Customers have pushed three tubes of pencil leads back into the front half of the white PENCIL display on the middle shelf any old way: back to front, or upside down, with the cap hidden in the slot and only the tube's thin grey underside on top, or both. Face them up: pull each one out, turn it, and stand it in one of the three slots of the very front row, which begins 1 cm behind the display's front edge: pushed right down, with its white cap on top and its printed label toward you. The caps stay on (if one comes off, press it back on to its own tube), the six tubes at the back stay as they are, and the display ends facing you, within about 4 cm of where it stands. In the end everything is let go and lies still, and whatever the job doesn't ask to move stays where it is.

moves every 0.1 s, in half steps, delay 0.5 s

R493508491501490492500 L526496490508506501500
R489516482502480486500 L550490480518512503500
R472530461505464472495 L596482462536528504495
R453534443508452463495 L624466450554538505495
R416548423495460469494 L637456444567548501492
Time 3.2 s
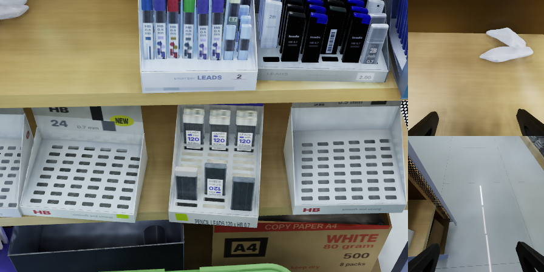C548 R649606386501556583600497501092 L411607381496556583600498506092

R383546411483472471500 L635448444572552496492
R366540416467504490495 L623442444573554488492
R373542423452532506500 L617440443572554482492
R398548434450560522495 L613434434573554476492
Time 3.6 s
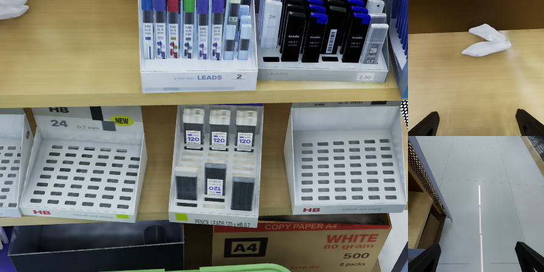C548 R649610382499556583599488509089 L421608376505550587600500494089

R417556441452580534500 L612430424574556472492
R437556442461596536495 L604430414572552472492
R449550443470604533500 L595428409568546469494
R457540444483606528495 L585426397565540466500
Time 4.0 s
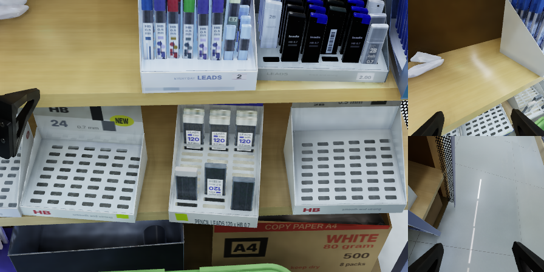C548 R635618370500564577596477519083 L447605363541521589590506457077

R464530447494608521500 L578428390561536466500
R470526452505606519495 L570436386554528467500
R473522459514602515500 L564442387548522468500
R474520463520596514495 L542442410538514468500
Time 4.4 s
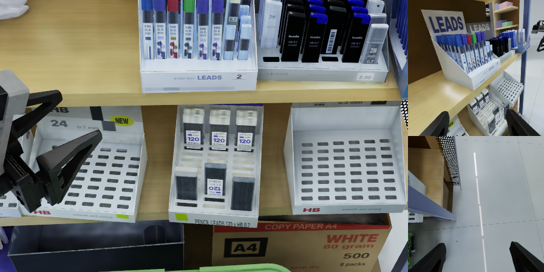C548 R619625363513579559599488494077 L471604349575493566566516427066

R473518467526590513500 L519440436528508466500
R471518471530580513495 L492438474516500466500
R466522474532572512500 L479448494507496471500
R457526476529556511495 L478464500503496480500
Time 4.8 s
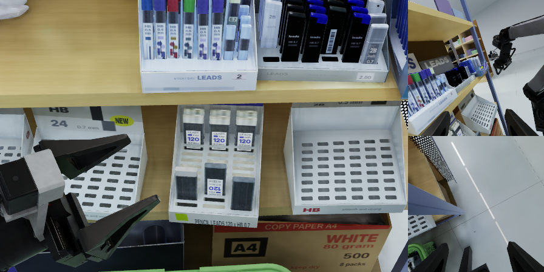C548 R610630358527584548589497455071 L489601327589473535543533416065

R450528481527544511500 L484480501502496488500
R446528483522524504495 L490492500503498494500
R442526484517508497500 L492496501
R434526485511488482500 L494498499
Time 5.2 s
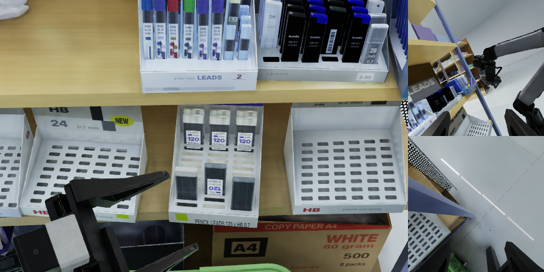C548 R600633356535580548572510431065 L496597316589462524540541418065

R427526487505472470500
R413522487507458457500
R407514486513448449500
R395512486522446445500
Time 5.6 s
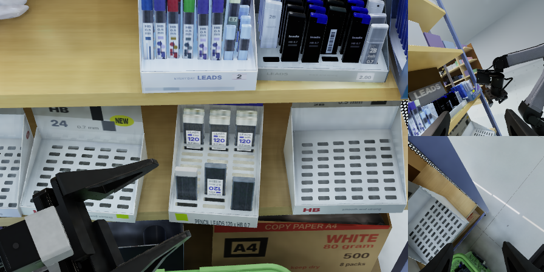C548 R585638356530578555569522431059 L494594317586456525543539419065

R386508491531446449500
R374508499541454460500
R357506508548460478500
R342506522557472502500
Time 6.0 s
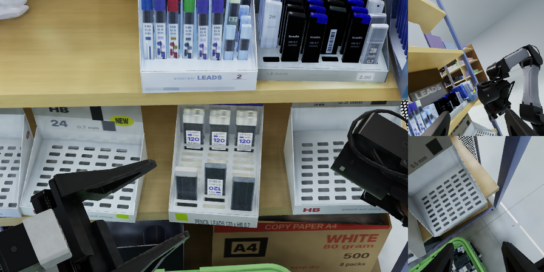C548 R565644354521576562588513454058 L494594317586456525544540420065

R336512533562480517500
R359510539560490527500
R383502541555494532500
R424482532542496529500
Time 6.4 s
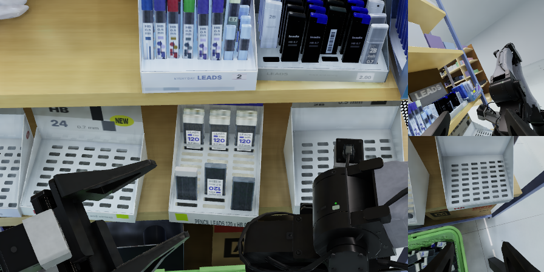C548 R545652350522565573598484485058 L494594317586456525544540420065

R454470522531498522500
R475464516524498514500
R484468511519498507500
R490472509516498503500
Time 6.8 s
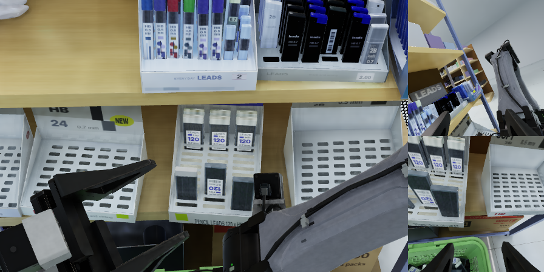C548 R524661353514548587599486492058 L494594317586456525544540419065

R494472509514500500500
R495476507513500498500
R499482506509500497500
R506492503505500493500
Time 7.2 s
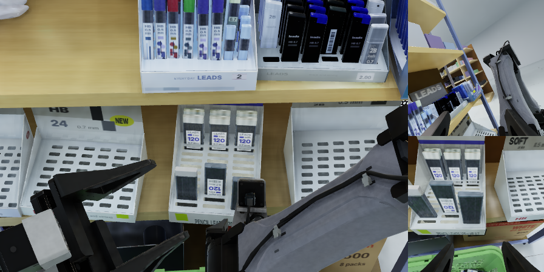C548 R517661355508540591600497492058 L494594317586456525544540419065

R510498502501500492500
R508500499501500492500
R504502499
hold
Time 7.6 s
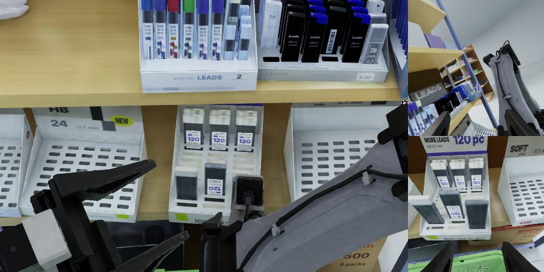C548 R515659356507536593600502492058 L494594317586456525544540419065

hold
hold
hold
R497500518
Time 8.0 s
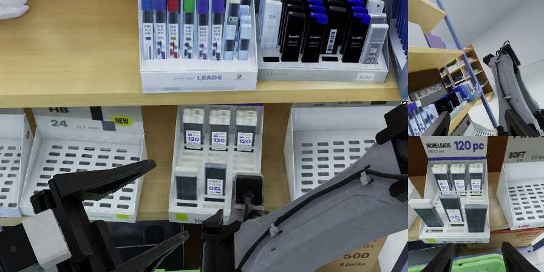C548 R516658356508534594600499492058 L494594317586456525544540419065

R496500534
R494500546
R495498552499496504500
R492494545501494506500
R487490538501494508500
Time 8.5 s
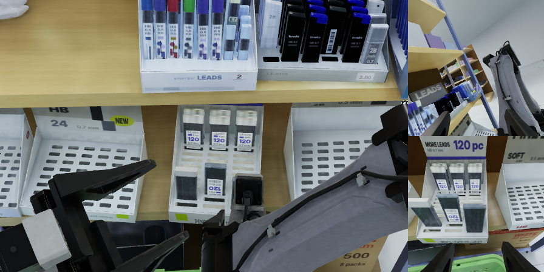C548 R516658356508533594600498492058 L494594317586456525544540419065

R486492534501494508500
R488494532501494508500
R492496523499494508500
R490494512498494510500
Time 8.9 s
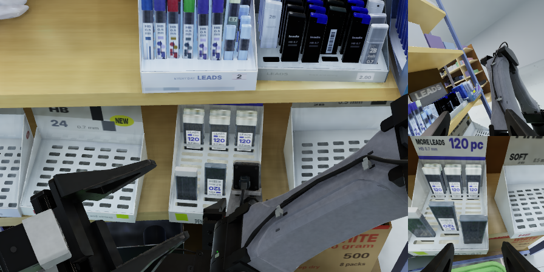C548 R517659363511534593599495490058 L494594317586456525544540420065

R489494502498494510495
R492496501498494510495
R494498499498496510492
R496498499498496510492
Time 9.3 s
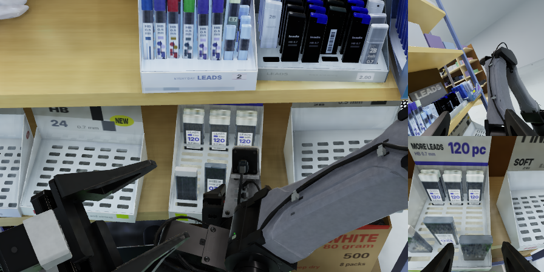C548 R517659369511533594599494490058 L494594317586456525544540420065

R494498499498496510492
R494500499497498508492
R494502501497498506492
R496502501497500504492
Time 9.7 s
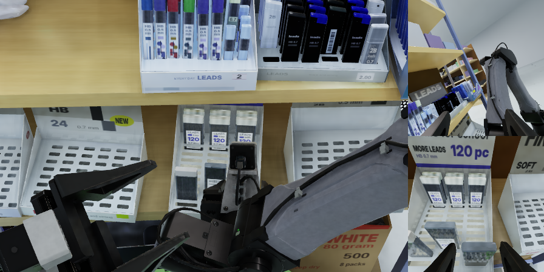C548 R517658369510533594599494491052 L494594317586456525544540420065

R498500502500500502492
R500500500500500500492
R502500500500500500492
R502500500500500500495
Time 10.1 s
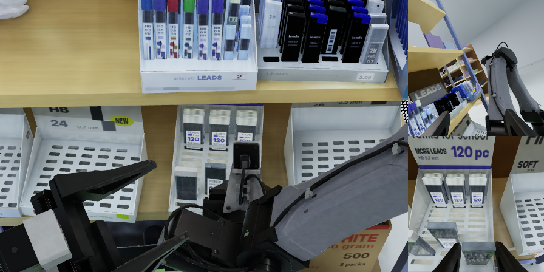C548 R516658369507534594600497493040 L494594317586456525544540420065

R502500500500500500495
R502500500500502500506
hold
hold
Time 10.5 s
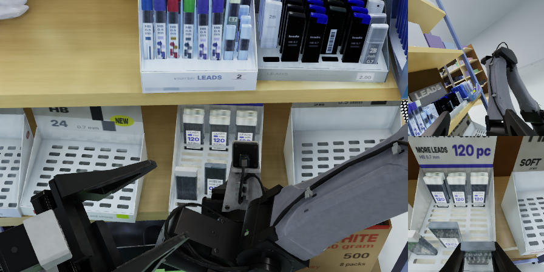C548 R516658369507535594600498493032 L494594317586456525544540420065

hold
R500488500
R500478500
R500466500
R496458499
R496454499
R498456500
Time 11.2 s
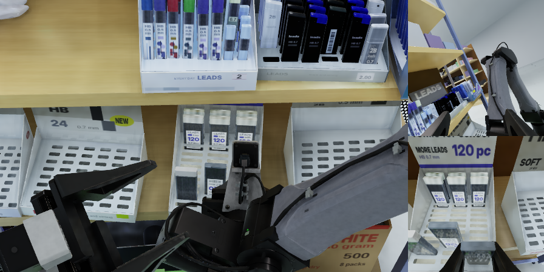C548 R516658369507535594600498493032 L494594317586456525544540420065

R498458500
R498456500
R496466499
R498476500
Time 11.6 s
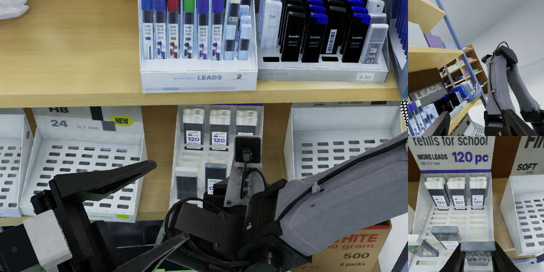C548 R516655369507535593600499493032 L494594317586456525544540420065

R498484498
R496486499
R496486499
R494486499
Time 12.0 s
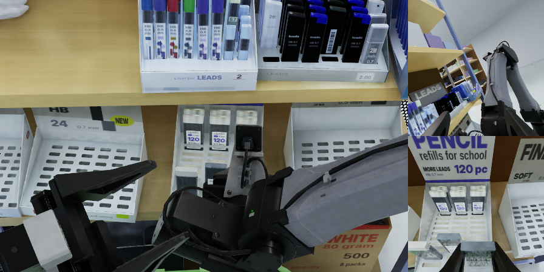C548 R516650369507535593600499493032 L494594317586456525544540420065

R494488499
R496490499
R500494500
hold
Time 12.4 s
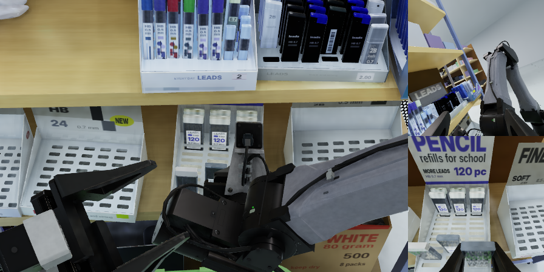C548 R516649369508535593600498493032 L494594317586456525544540420065

hold
hold
hold
R507492481496498511500
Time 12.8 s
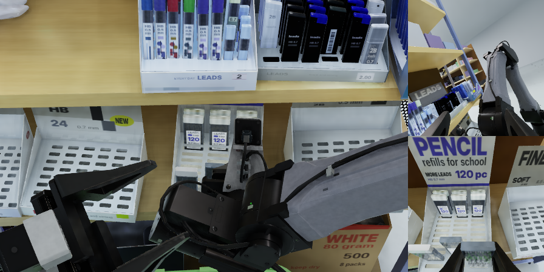C548 R516648369508535593600498492032 L494594317586456525544540420065

R515486460488496524500
R525496448473492550500
R534518443458486568500
R534544445447482574500
R513556445441480581500
R483548446440478587500
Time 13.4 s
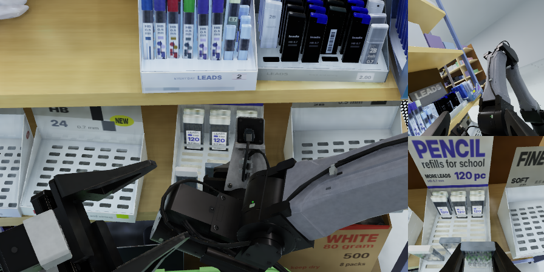C548 R516646369507536593600502492032 L494594317586456525544540420065

R467540446440478591500
R455514446436480590500
R446490446432482592500
R442460447421486584500
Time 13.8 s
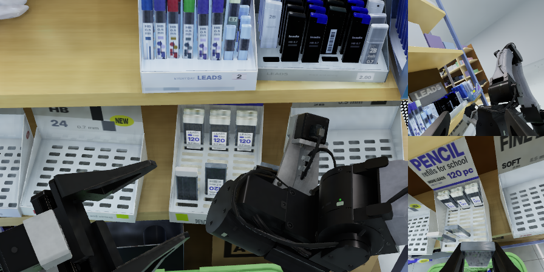C548 R524643361488548587594534494032 L494594317586456525544540420065

R444444446412488574500
R448422438402484560500
R453404429396480551500
R458408416393466543500 L505510507502498502500
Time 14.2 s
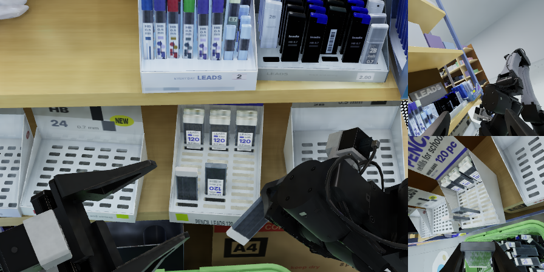C548 R525645355460558571571568484032 L494594317586456525544540420065

R460420402390454536500 L510520512506498503500
R461428394400438540500 L525530522509496508500
R462416392408428551500 L538534529512496512500
R470414404429430557500 L541518523510498510500
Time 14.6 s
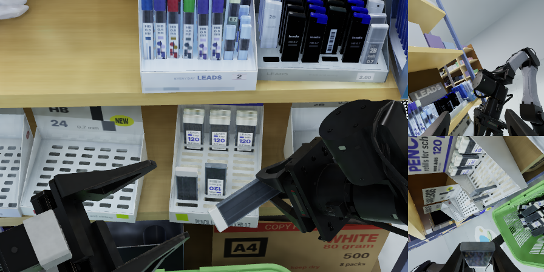C548 R521634352439561550542579454032 L494594317586456525544540420065

R476412417449436558500 L536496512506504503500
R481430436472450546500 L518474501503506492500
R483450455484462534500 L506458499500506486500
R485466469492472525500 L496454497499506484500
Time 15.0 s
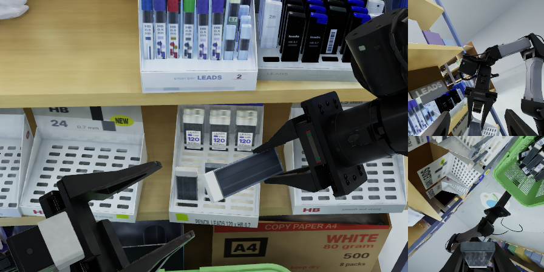C548 R518620346424564514535558426032 L496598319587459527545544422065

R487474480495480519500 L494452499499504482500
R488478486497484516500 L494454501499502484500
R490480488497484516500 L494454501499502484500
R489482492498486514500 L496462501498502486500
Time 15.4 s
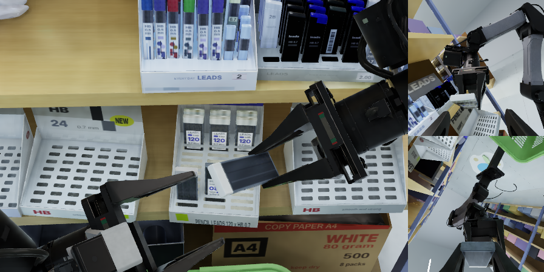C548 R516612338414548484540546420032 L502605322591468527540552425065

R491484494500490512500 L498478502499502492500
R495484495502494511500 L500494500
R496486497503496509500
R498492500 L502504498
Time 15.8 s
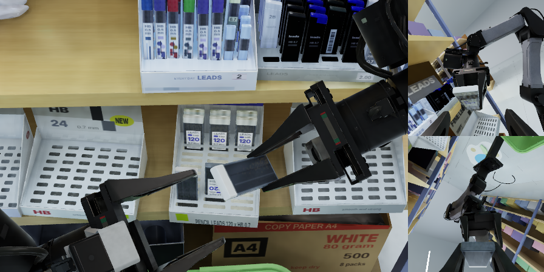C548 R515610336413544479542545421032 L502603322590466526541551424065

R498496500 L502504500
hold
hold
hold
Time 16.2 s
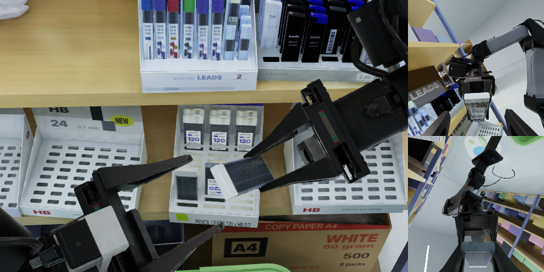C548 R514609335412540474544546422032 L502599322589461525543548424065

hold
hold
R502504498
R502504500
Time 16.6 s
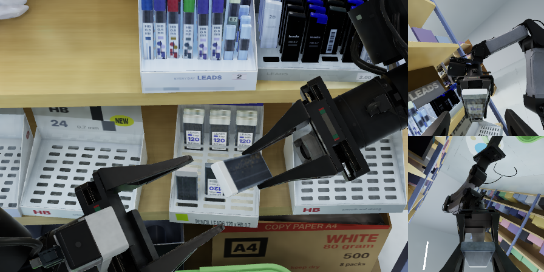C548 R514608335411538473543548424032 L502599322589461525543548424065

R502504500
R500506500
R500506500 L510492504498498500500
R500506500 L519482505498496498500
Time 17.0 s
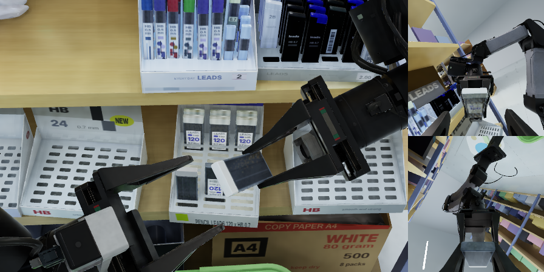C548 R514608335411538474543548424032 L502599322589461525543548424065

R502504502 L525478508
R502504502 L525482510
R502504500 L518484513
R500506500 L514478511497498493500
R500504500 L509480506497500493500
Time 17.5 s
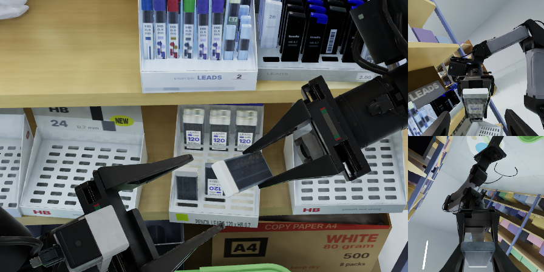C548 R514607335411538474543548424032 L502598322588461525543548424065

R500504500 L502486500499502494500
R502504500 L496488499499502494495
L496490499499500494495
L496490499499500494492
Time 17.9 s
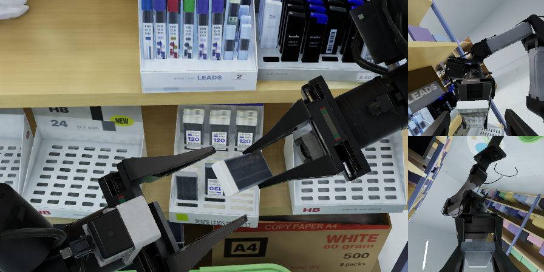C548 R514607335411538474543548424032 L507597323589463527543549424065

L496490499501500494492
L496490499501500496492
L496494499501500496492
L498498500500500498492
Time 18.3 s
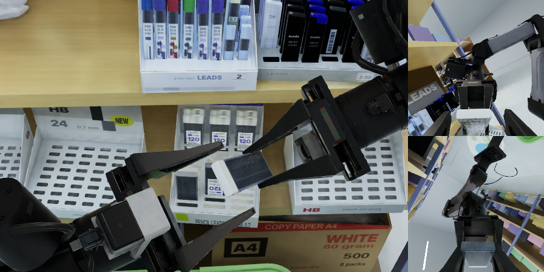C548 R514608335411538474543548424032 L509596324589463527543548424061

L498498500500500498492
L500502498500500500492
L502504498500500502492
L502506498500500502492
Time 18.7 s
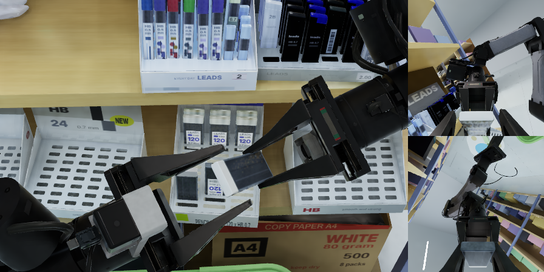C548 R514608335411538474543548424032 L508595324588461527544547424050

L500504500500500502492
L500502500500500502492
L500502502500498502492
L500502500500500502495
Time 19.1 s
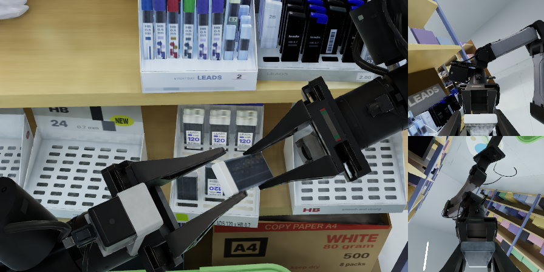C548 R514608335411538474543547423032 L508594324587460527545547424038

L500502502500498502495
L500502502500498502506
hold
hold
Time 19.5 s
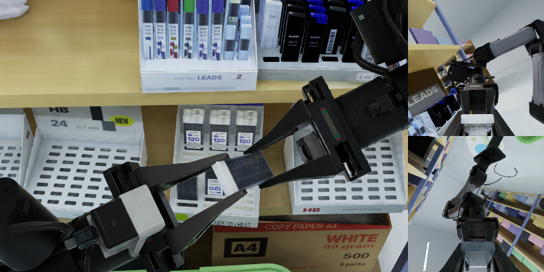C548 R514608335411539474543547423032 L508594324588460526544547424032

hold
hold
hold
hold
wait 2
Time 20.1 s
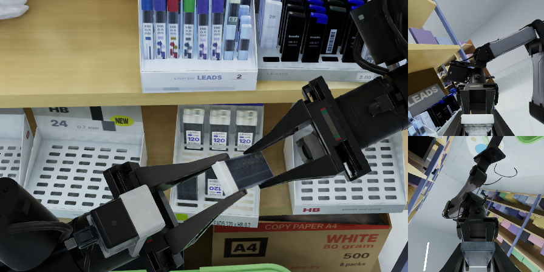C548 R514608335411539474543547423032 L508594324588460526544547424032

hold
hold
R498500500500500500522
R498500500500500500522
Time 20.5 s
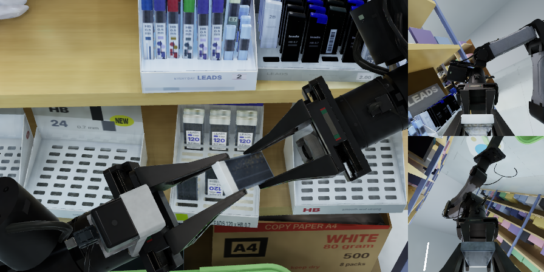C548 R514608335411539474543547423032 L508594324588461526544547424032

R500500500500500500514
hold
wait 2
R511494504
R525488508
